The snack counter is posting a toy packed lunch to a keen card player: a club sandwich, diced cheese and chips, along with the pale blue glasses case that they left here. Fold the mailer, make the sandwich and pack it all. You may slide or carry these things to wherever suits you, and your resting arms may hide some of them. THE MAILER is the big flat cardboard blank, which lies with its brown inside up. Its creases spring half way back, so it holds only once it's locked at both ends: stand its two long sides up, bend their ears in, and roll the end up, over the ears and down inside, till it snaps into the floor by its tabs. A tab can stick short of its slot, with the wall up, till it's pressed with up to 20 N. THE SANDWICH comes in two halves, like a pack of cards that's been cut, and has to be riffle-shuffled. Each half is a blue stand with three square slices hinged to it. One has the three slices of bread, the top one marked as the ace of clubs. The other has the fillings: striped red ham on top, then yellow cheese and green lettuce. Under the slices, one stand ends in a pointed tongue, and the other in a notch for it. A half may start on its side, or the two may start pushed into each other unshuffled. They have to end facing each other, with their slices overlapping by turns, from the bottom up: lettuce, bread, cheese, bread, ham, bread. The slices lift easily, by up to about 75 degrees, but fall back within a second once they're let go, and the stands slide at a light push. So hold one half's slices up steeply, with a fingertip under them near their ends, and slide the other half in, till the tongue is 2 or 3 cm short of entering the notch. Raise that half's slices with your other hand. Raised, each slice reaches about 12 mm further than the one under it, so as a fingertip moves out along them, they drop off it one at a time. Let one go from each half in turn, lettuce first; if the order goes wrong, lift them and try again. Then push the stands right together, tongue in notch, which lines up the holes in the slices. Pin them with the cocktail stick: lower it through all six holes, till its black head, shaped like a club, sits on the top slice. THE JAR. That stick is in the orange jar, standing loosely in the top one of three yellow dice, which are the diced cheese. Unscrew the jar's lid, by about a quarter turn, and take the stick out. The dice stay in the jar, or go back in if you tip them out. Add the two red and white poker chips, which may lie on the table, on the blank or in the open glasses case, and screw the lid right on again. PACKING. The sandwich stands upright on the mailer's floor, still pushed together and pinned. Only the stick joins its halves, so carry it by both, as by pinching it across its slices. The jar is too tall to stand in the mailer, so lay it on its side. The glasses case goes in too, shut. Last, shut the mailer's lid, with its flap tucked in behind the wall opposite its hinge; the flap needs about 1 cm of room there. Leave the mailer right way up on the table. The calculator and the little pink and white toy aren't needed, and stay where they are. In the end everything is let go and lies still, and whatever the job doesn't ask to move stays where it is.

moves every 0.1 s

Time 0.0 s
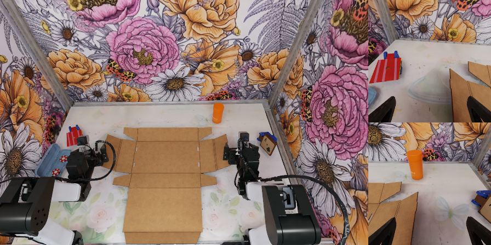C551 R559691379503532595600497498092 L401695380488529595599499513091

R503504498492497502500 L496505500492500499500
R506509497484494503500 L492510500484499498500
R508509496478492505500 L488510501479498497493
R506505498477490505500 L488506502478499496493
R512496501476488506492 L483496507477498495489
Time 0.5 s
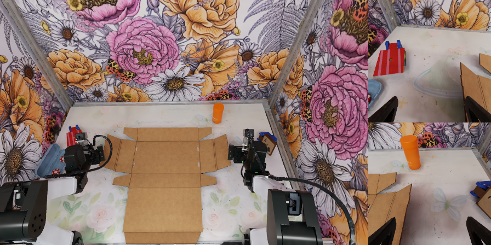C551 R564693379498549587600502502090 L397698381486547587599500516084

R520489503474488506492 L478488511475497494492
R526483506474488506492 L475479515476496493490
R525487505473487506500 L475479515476496493493
R511503496476488506500 L485497504478498494500
R512511492474488507500 L484514502475498493500
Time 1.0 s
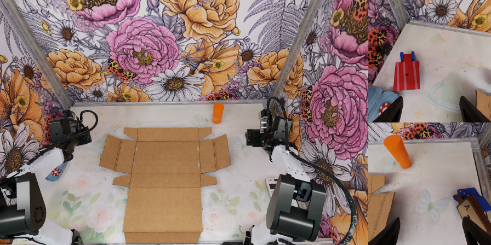C551 R579684386490568573599507507082 L386687391483565575597499523072

R515511493473488507500 L480520504474498493500
R513504498479489506500 L481512508479498494500
R519502497480490505500 L477510510481497495500
R517505494478489506500 L477514509479498495500
R517504498480490506500 L478515510480499495500
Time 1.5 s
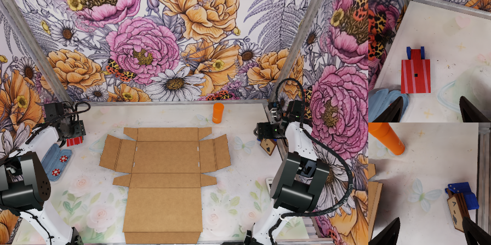C551 R590684391482583554598513513082 L376691398484581556596499528072

R518506501485491505500 L477513513483499496500
R515506502488492504500 L479509513487499497500
R516503509492492503500 L479504520490499498500
R513501509494493503500 L483503516493500498500
R510510503495494503500 L490503506494500498500
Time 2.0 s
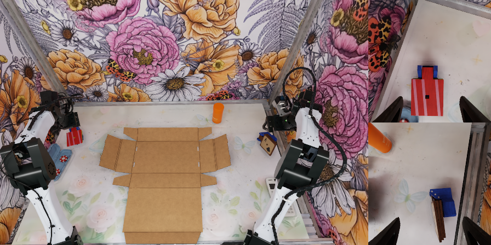C551 R600685397480587545598514517082 L366693408484587547595500532072

R506516498495495504500 L496504497494501498500
R505519498495496504500 L499502496495501499500
R505517501496496504500 L499501499497501499500
R504512502498497504500
R502509501499497504500 L499501499
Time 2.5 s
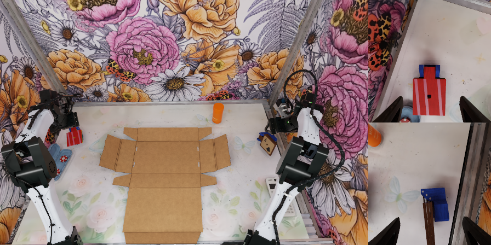C551 R604691398479589541597515518082 L366694408485588544595500532072

R500505499499497504500 L498500500
R498502499499497503500
R497500499499497503500
R497500500500498503500 L498499500
R499500502501498502500 L498498502500501500500
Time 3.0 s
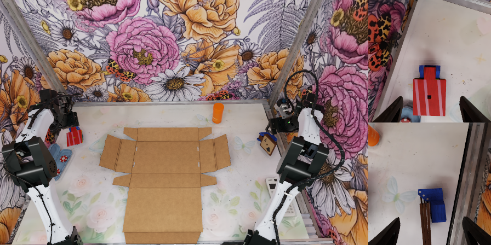C551 R605692399479589541597514519082 L365694409485589544595500532072

R501500504502498501500 L497497504501501500500
R503500506503499500500 L498497505502501501500
R502500505 L498497505
R501501503 L498497504
L498497504
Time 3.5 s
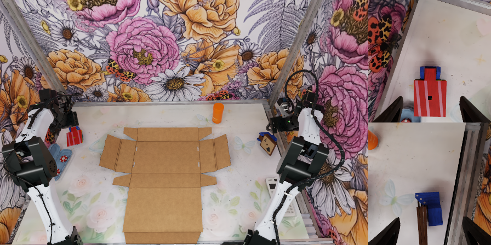C551 R606691401480588544597512519082 L365694409485588544595500531072

R499502499 L498497504
R499502499 L498498504
R499503498 L498498504
R499503499 L498497504
R499503499 L498498504
R499503498 L498498504
R499503498 L498498504
R499503498 L498498504
R499503498 L498498504
R499503498 L499498503
R498503498 L499498502
R497502499 L499498502
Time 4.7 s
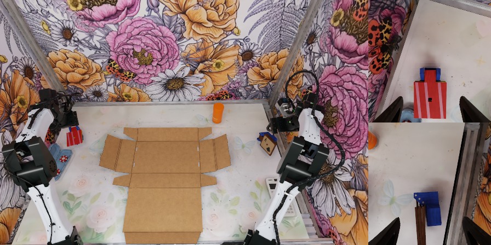C551 R607692400480588544597512519082 L365694410485588545595501531072

R497500499 L499498501
R497499499
R497498500
R497498500
R497498500
R493510503498498502500 L498510505499500499500
R490522507495497503500 L497521510498500499500
R487532510494496504500 L496531513496500499500
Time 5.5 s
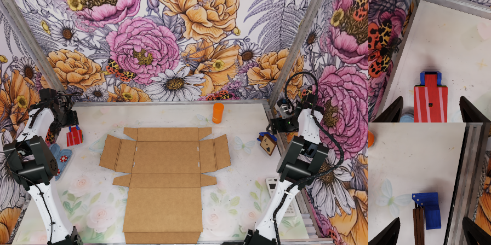C551 R607696401479588542597514519082 L364696412485588545595501531072

R485534510493496505500 L496534511495501499500
R483523507495496504500 L498523507497501499500
R484515508497496503500 L498516505
R485510507498497502500 L498511506499500500500
R487510508499497502500 L498512508
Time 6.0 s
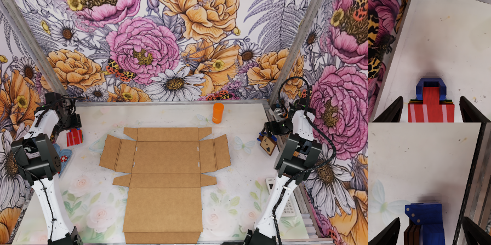C551 R605706404475590536596518521082 L363705415486590542595501530072

R487509505498497502500 L499511505
R488508506499497502500 L500511502
R489506506 L500509502
R489505506 L499508504
R489507507499497501500 L499509504499500500500
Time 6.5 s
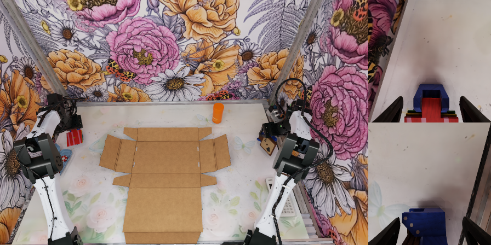C551 R604710405474590534596519522082 L362709417486590542595501530072

R489508507499497502500 L499509504
R488509507499497502500 L499509503
R488506503498498502500 L500508501
R489502502 L500505500
R490499502 L500503500
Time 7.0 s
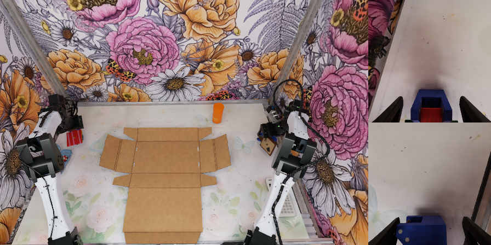C551 R603713407473590533595520523082 L362712418486590541595501530072

R491499501
R491499501
R491499501
R491499500
R491500500
R490500500
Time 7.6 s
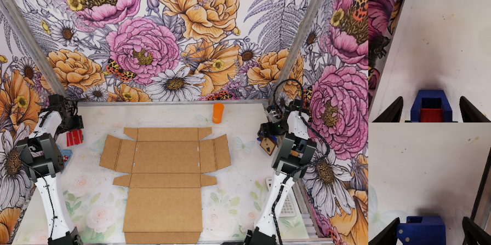C551 R603712407474590534595519523082 L362712418486590541595501530072

R490500500
R490500500
R490500500
R490501499
R492500500
R494501499
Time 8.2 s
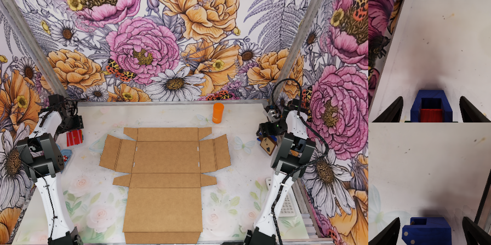C551 R601712407473590533595520524082 L362712418486590541595501530072

R497501499
R498501499
R498500499
R498500499
R498500499
R498500499
R498500500
R498500500
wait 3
R498500500500500501492 L501500500499500499492
R499501500500500500492 L501500500499500499492
R499501500500500500484 L501500499499500499484
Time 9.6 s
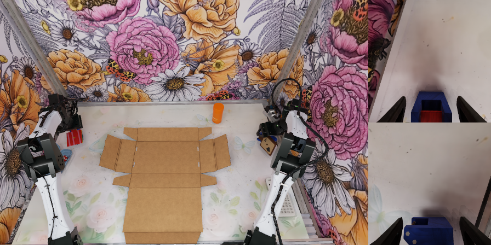C551 R601712407472590533595521524074 L361712419486590542595501530064

R499501500500500500484 L501502497498500499484
R499501500500500500484 L501502496498500499484
R499501500500500500484 L501502496499500499484
R501501499500500500484 L501502496499500499484
R502501499500500499484 L502502496499500499484
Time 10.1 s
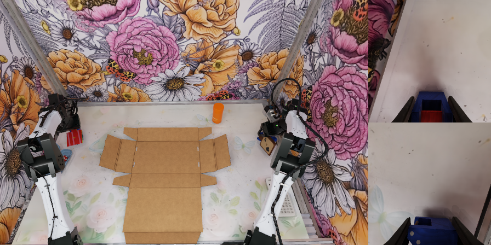C551 R600712407471590533595521524054 L361711419486590541595501530042

R502501499500500499492 L501502496499500499492
R502501499500500499492 L501502496499500499492
R502501499500500499492 L501502496499500499492
R502501499 L502502496
R502501499 L501502496
R502501499 L501502496
R502501499 L502502496
R501501499 L502502496
R501501499 L501502496
R502501499 L501502496
R501501499 L502502496
R501501499 L502502496
R502501499 L501502496
R502501499 L501502496
R502501499 L501502496
R498484492499500500490 L504484494500500500490
R495466485497500501490 L506465491501500500490
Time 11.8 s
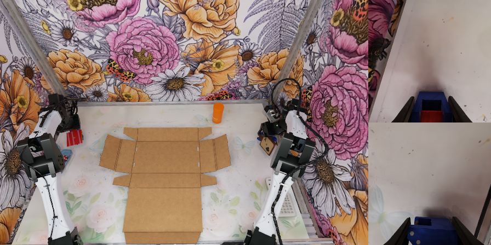C551 R600712407471590533595521524054 L361711419486590541595501530042

R494449484500501500490 L508448491503500501490
R495431485503502499490 L510431490505499502490
R500423498513507498490 L523418492507499503490
R502432503514507497490 L520422498510499503490
R504439509517511498490 L532419500511500503490
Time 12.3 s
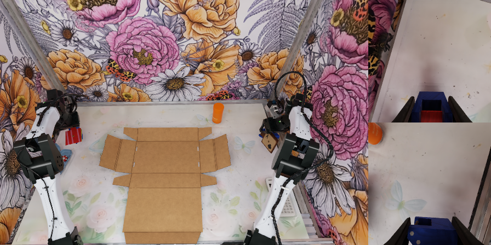C551 R598700404472590534595521522054 L365703415487591538595501530042

R503456510516513501490 L537428500510500502490
R503468508515515503490 L540436496508499502490
R502470509515516504490 L541439495507498502490
R503466512517517504490 L542441495508497502490
R504461514518517504490 L541443495509497502490
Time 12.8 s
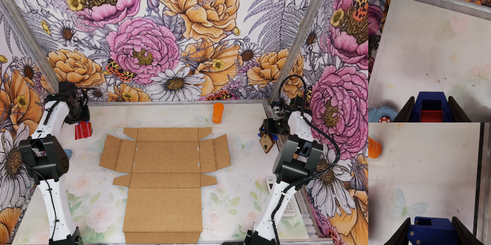C551 R598699402477586545597523506054 L383691415488591541596500527042

R504460513519517504490 L539444496510496502490
R505460514519517504490 L540451494509496502490
R505461513518517504490 L541459491508496501490
R505461513518516504490 L542466489506497501490
R505461514517512502490 L529470489505496501490
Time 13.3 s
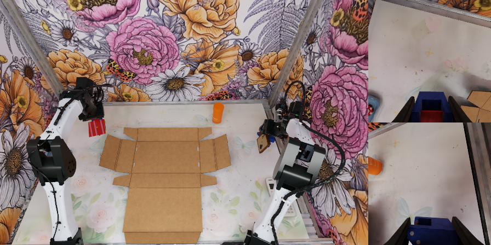C551 R597698402481581555595529489054 L401685414488589543597500526042

R506461513517513501490 L528472490505496501490
R506460513517514501490 L529473488505496501490
R506461511517516502490 L535474486505496501490
R507461512516513500490 L528473487505497501490
R507460513516513499490 L532472488506497501490
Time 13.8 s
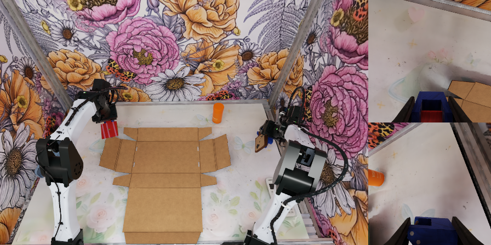C551 R598698401486577562591535477054 L415686412489590542597501525042

R507460513517514499490 L532472488506497501490
R505461512517516500490 L536474486505496501490
R505460513516513499490 L527474488505496501490
R506459514517514499490 L530474489505497500490
R507458514518515499490 L530474492506496500490
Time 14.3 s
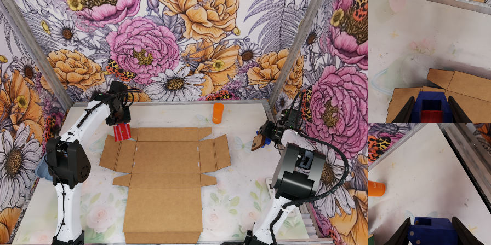C551 R597698400493574567585540465054 L429687408489591541597501525042

R507459511518517500490 L535475493507496500490
R507458513517513499490 L526475496507496500490
R508456514518514499490 L529485497507497500490
R508455514520516499490 L529494497506496500490
R507456512520517499490 L529499499506496501490
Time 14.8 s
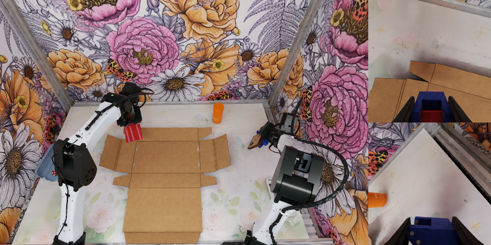C551 R597698399501570571576545454054 L442684406490589544597499525042

R506455512520519500490 L532507499505496501490
R508453513522520500490 L535515498504497501490
R509451513522519500490 L530515499504496501490
R510451511522520500490 L529516498504496501490
R510451511523521500490 L529516498504496501490
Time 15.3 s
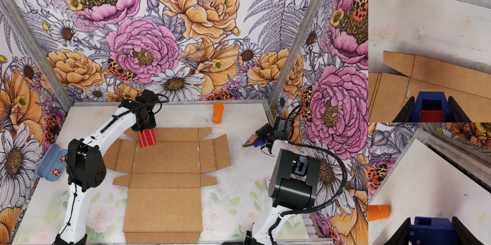C551 R596698397511567574565551444054 L455691404491589545597498524042

R509452511523520500490 L526515498504496501490
R509453510523520500490 L529517496504496501490
R509453510523521501490 L531517496504497501490
R510452510523520500490 L529515496504497501490
R509453508524523501490 L518507499504497501490
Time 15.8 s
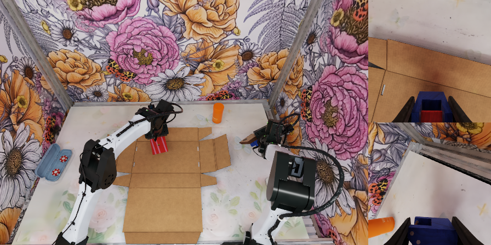C551 R595699396524562575551558436054 L468701401490589544597499524042

R509455507526525502490 L508497503505496501490
R509458504527528503490 L500487507506496500490
R509459503527529503490 L497483509507496500490
R510460503527530503490 L497484508506496500490
R510463502527531503490 L497484507506497501490
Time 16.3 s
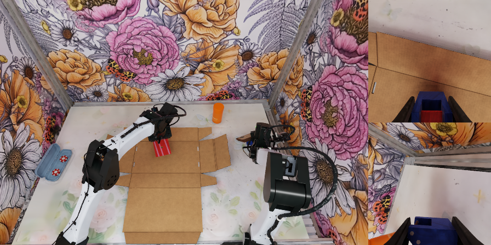C551 R593700393542556572528567432054 L471704400490590543597499524042

R510468500527531504490 L497485507505497501490
R509476497525531504490 L497485507505497501490
R508483497524531505490 L497486506505497501490
R507487497522529505490 L495488504504497501490
R508484499520523503490 L495489504504497502490
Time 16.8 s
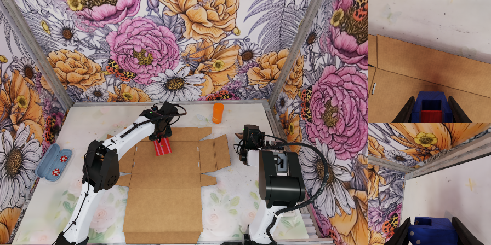C551 R591702391558550565504577436054 L472703401491589544597498524042

R508481500520522503490 L495489504504497502490
R508480501519520503490 L495489504504497502490
R505482502519519503490 L495490504504497502490
R504481504517516502490 L495490503504497502490
R504481505513512500490 L497490503503498501490
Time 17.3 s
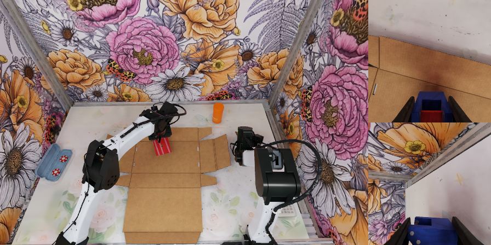C551 R590705389564549560491582443054 L471703401490589545597499525042

R505481506510508500490 L499491503503498500490
R504482507508506499490 L500491503503499499490
R504481508508505499490 L500491503503499499490
R504480509508504498490 L500491503503499499490
R504478510509504498490 L500491502503499499490
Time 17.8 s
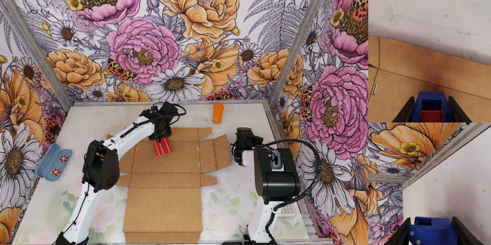C551 R590707388564550557488581442054 L471703401490589545597499525042

R504477511510504498490 L500491502
R504477511510504498490 L500491502
R504477511510504498490 L500491501
R504477511510504498490 L500492501
R504477511510504498490 L499492501
R504478510509504498490 L499492501
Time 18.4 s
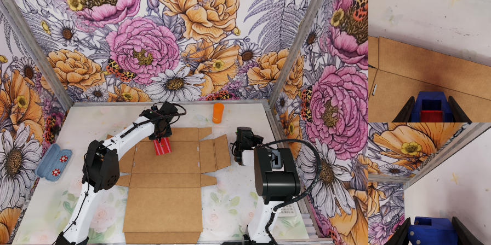C551 R590705389565549558488582444054 L472703401490589545597498525042

R504480509508503498490 L500492501
R503486505506503498490 L499492501
R502490502504502499490 L499492501
R502491501503502499490 L499492501
R502492502503502499490 L499492501
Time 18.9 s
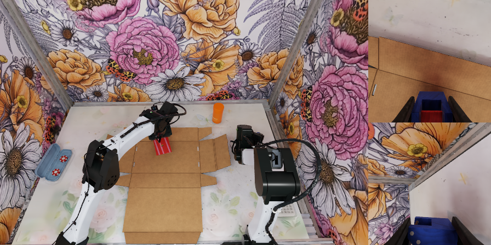C551 R590703391566547559487584448054 L472703401490588546597498525042

R502492502503502499490 L499492501
R502492502503501499490 L499492501
R501492502503501499490 L499492501
R501492502502501499490 L499492501
R501492502502501499490 L499492501
R501492502502501499490 L499492501
R501493501 L499492501
R501493501 L499492500
R501494501 L499493500
R501494501 L500493500
R501493501 L499493500
R501494501 L499493500
R501494501 L500493500
R501494501 L500493500
R501494501 L500493500
R501494501 L499493500
R501494501 L500493500
R501495500 L500493500
R501496500 L500493500
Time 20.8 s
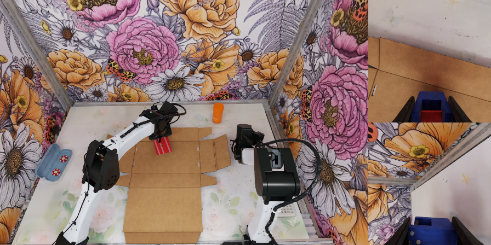C551 R591702391567546559487585448054 L471702402490588546597498526042

R500496500 L500493500
R500496500 L500493500
R500496500 L500494500
R500496500 L500493500
R500496500 L500493500
R500497500 L500493500
R500497500 L500493500
R500497500 L500493499
R500503500500500500490 L500500499500500500490
R500509500498500500490 L500507499
R500513500497500500490 L500513499498500501490
R500517500496500500490 L500517498497500502490
R500519500495500500490 L500517498497500502490
